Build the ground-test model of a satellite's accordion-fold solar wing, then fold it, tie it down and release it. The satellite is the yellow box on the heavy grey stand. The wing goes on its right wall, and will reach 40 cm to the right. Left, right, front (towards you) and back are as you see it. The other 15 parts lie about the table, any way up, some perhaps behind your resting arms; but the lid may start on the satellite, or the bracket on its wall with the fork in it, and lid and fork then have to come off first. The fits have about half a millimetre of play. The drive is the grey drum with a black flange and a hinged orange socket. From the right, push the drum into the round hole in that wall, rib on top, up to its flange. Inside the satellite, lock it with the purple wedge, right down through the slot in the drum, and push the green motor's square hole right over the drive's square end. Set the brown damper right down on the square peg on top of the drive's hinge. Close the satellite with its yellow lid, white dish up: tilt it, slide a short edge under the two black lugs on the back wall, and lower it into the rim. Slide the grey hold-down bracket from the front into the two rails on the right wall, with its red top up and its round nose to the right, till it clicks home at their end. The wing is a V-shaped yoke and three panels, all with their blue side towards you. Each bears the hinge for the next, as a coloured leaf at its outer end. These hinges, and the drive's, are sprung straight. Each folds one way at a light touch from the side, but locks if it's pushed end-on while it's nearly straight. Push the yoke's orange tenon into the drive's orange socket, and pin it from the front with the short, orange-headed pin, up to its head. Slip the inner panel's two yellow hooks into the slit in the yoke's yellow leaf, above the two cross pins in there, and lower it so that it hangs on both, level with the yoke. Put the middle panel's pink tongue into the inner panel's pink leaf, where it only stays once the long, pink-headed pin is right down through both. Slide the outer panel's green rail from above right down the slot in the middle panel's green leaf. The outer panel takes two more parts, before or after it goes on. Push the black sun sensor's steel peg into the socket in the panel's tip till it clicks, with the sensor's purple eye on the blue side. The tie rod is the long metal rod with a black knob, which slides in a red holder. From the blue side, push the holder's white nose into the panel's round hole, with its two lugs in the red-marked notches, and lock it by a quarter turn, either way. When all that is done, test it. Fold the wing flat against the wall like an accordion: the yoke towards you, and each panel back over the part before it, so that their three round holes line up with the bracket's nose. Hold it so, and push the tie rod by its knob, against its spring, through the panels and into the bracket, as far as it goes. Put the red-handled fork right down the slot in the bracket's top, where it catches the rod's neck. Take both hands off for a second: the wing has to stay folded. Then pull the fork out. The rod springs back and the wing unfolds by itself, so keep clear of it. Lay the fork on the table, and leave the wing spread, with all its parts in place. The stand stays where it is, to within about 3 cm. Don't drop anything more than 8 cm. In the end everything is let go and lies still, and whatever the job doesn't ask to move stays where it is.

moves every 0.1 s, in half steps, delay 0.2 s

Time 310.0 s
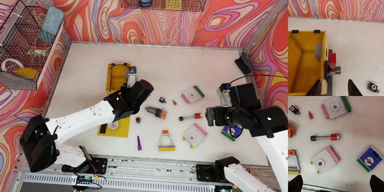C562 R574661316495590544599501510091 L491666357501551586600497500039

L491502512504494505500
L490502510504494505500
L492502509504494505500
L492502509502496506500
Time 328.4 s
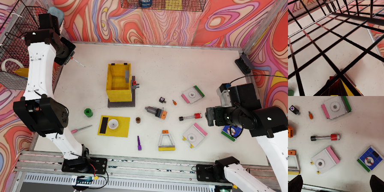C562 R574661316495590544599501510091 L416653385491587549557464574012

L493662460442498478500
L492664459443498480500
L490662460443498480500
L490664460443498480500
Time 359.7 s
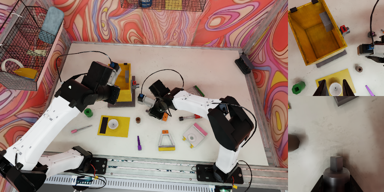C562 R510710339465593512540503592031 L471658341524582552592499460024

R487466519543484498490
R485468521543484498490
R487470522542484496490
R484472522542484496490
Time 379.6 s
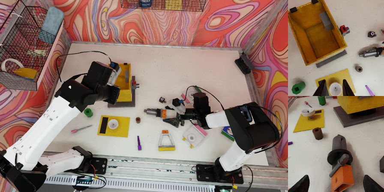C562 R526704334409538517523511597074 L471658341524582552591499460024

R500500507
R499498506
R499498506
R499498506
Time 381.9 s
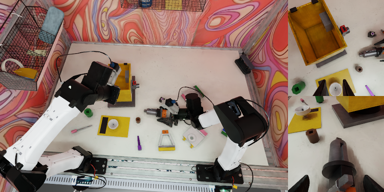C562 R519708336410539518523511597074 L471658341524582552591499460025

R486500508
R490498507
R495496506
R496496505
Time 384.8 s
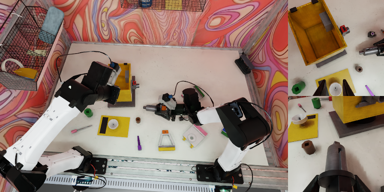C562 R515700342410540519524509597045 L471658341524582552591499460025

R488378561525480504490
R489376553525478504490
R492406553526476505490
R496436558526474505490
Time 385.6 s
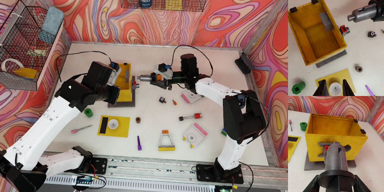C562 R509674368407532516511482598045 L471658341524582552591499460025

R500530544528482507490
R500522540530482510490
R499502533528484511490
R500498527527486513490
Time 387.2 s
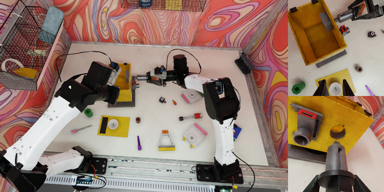C562 R504691381404527509499464593045 L471658341524582552591499460025

R498480501504496505490
R500480500504496505490
R499480498504496505490
R500482500504496505490
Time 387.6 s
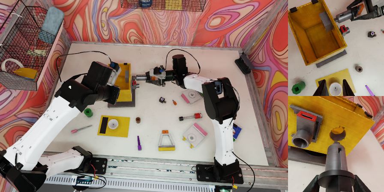C562 R503691382404527509499463593045 L471658341524582552591499460025

R500482500504496505490
R499482498504496505490
R499482498504496505490
R500482500504496505490
R499482498504496505490
R499482498504496505490
R499482498504496505490
R499482498504496505490
R499482498504496505490
R499484498502496503490
R500484497502494503490
R500484497502494503490
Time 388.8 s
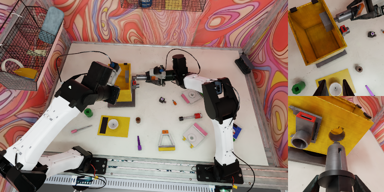C562 R503690382404526509499463593045 L471658341524582552591499460025

R500486497502494503490
R499488496502496503490
R501490494
R501490494
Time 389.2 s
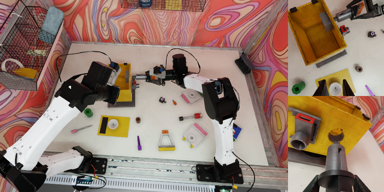C562 R503690382404526510499462593045 L471658341524582552591499460025

R501490494
R501490494
R501490494
R501490494
R500490497
R500492497
R502494499
R503494500
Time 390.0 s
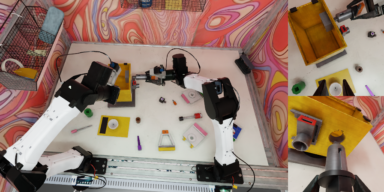C562 R503689382404525508498462593045 L471658341524582552591499460025

R503494500
R501494502
R501494502
R501494502
R501494502
R501494502
R501494502
R501496502
R496494501
R487492499
R484492499
R481492501
R478492501
R479492505
R482494506
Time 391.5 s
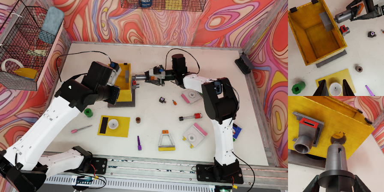C562 R501689381403525507497462592045 L471658341524582552591499460025

R484496509
R487500509
R487500509
R488502511
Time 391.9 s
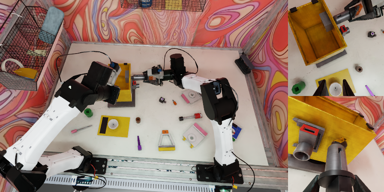C562 R499688380403524506496462592045 L471658341524582552591499460025

R488504511
R488504511
R490506510
R493508510
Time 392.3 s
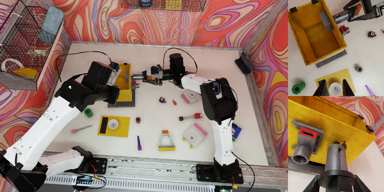C562 R498687380403524506496461592045 L471658341524582552591499460025

R493508510
R494508512
R493508510
R494508509
R494510509
R494510509
R494510509
R494510509
R494510509
R494510509
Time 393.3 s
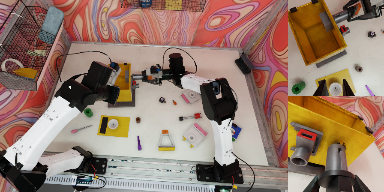C562 R498687380403524506496461592045 L471658341524582552591499460025

R498508507
R498504504
hold
hold
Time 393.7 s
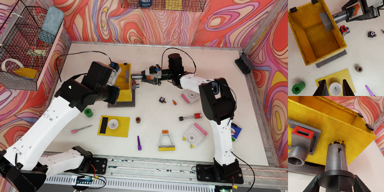C562 R497688381403525508497461592045 L471658341524582552591499460025

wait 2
R496500501
R493500500
R493502500
R493502500497500500490
R493502500
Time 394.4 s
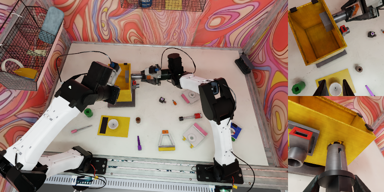C562 R497688381403525508498461592045 L471658341524582552591499460025

R493502500
R494502499
R492502499
R493500500
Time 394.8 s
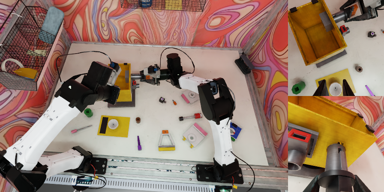C562 R495688381403525508498462592045 L471658341524582552591499460025

R496502501
hold
hold
hold
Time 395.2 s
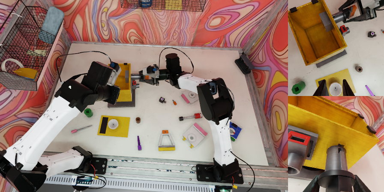C562 R494688381403525508498462593045 L471658341524582552591499460025

R496500498501500502490
R490500497503496500490
R486498495
R486498495
R485498493
R484498492501496502490
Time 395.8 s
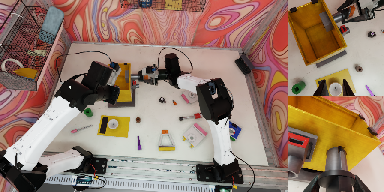C562 R493688381403525507497462592045 L471658341524582552591499460025

R478498491
R476496491
R473496490
R470496490
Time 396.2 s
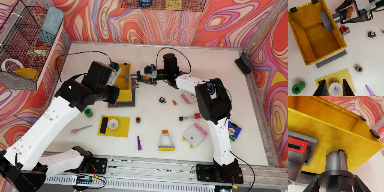C562 R491688381403525507497461592045 L471658341524582552591499460025

R466494488
R466494488502494503490
R473494487502494503490
R482494486502494503490
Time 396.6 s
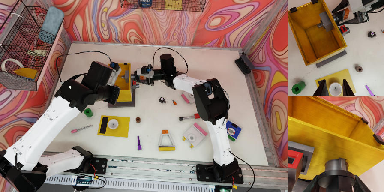C562 R487688381403525508497461592045 L471658341524582552591499460025

R488494487501494502490
R491496487501494502490
R491494487501494502490
R496496491
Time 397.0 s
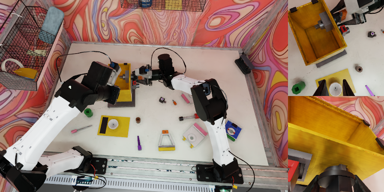C562 R485688381403524508498461592045 L471658341524582552591499460025

R501498494501498502490
R506498498
R508500501498500501490
R514500505
R514500505
R511500502
R508500501
R508500501
R508500501
R508500501
R508500501
R508500501
R507500500
R504500499
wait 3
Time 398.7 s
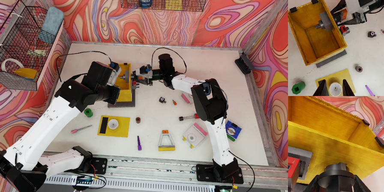C562 R486688381403524507497461592045 L471658341524582552591499460025

R502500499500500500516
R500500500500500500516
R500500500500500500514
R499506498
R496508498
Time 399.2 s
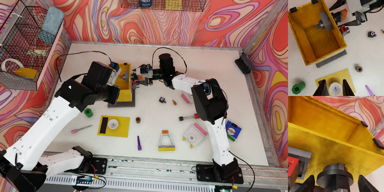C562 R486687382403523507497460592060 L471658341524582552591499460025

R497508500
R497508500
R497510500
R497510500495502496500
R497510500496502495500
R497510500496502495500
R499512498495504496500
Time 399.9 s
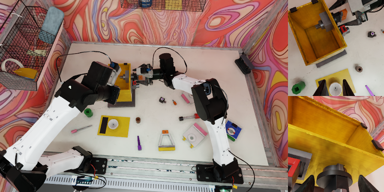C562 R486687381403522506497460591060 L471658341524582552591499460025

R499514498495504496500
R499516498495504496500
R499516498494504495500
R499520496494504495500
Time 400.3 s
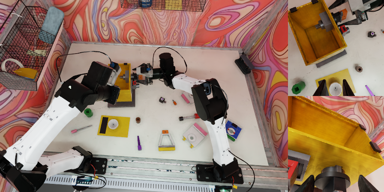C562 R486686382403522506497459591060 L471658341524582552591499460025

R499524496494504495500
R499524496494504495500
R499524496494504495500
R499524496492504493500
R499526496492504493500
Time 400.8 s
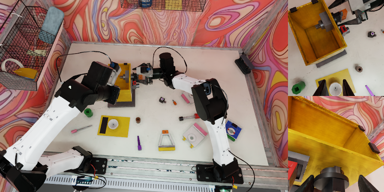C562 R486685382402521507497458591060 L471658341524582552591499460025

R499526496492504493500
R499526496492504493500
R499526496492504493500
R499526496492504493500
R501526494492504493500
R502524496494502495500
R502520496495502496500
R500514497
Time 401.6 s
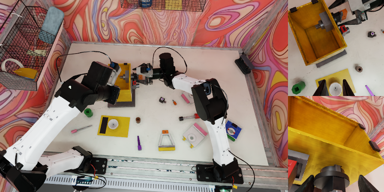C562 R486686382403522507498459591060 L471658341524582552591499460025

R499514496
R500514497
R500514497
R500514497
R500514497
R500514497
R500514497
R500512497
R500512497
R500510497
R500510497
R500508500
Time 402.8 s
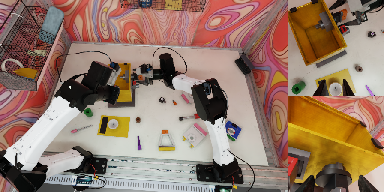C562 R486687382403523508498460592060 L471658341524582552591499460025

R500506500
R500506500
R500506500
R500506500
R500506500
R500506500
R500506500
R500506500
R500504500
hold
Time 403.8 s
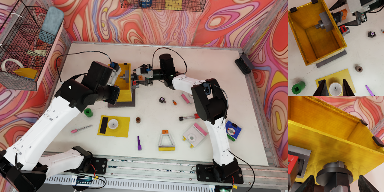C562 R487688382403523508498460592060 L471658341524582552591499460025

hold
R514500499
R529498499
R544494495
R554486492
R543470491
R537446493508496504500
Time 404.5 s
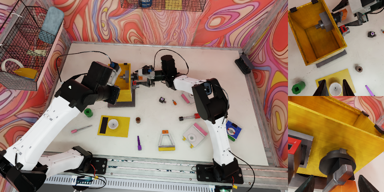C562 R490692382404525509499464593060 L471658341524582552591499460025

R528432491512494506500
R526426491513494508500
R524430492513494508500
R522440493512496506500
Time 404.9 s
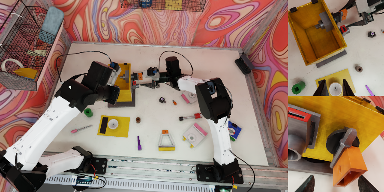C562 R496694381404527508499467594060 L471658341524582552591499460025

R521444492511496504500
R521444492511496504500
R521440492512494506500
R515440494512494506500
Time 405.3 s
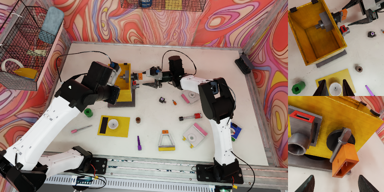C562 R499693381404527509499466594060 L471658341524582552591499460025

R511442494510496507500
R505446494509496506500
R502444493510496507500
R504444495512496506500
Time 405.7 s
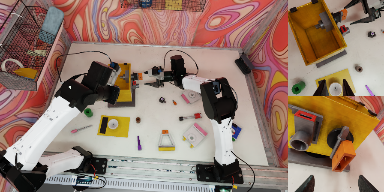C562 R501692381404527508499466594060 L471658341524582552591499460025

R504442495512496506500
R502442496512496506500
R502442496512496506500
R502442496512496506500
R502442496512496506500
R502442496512496506500
R502448496509496506500
R503468498506496505500
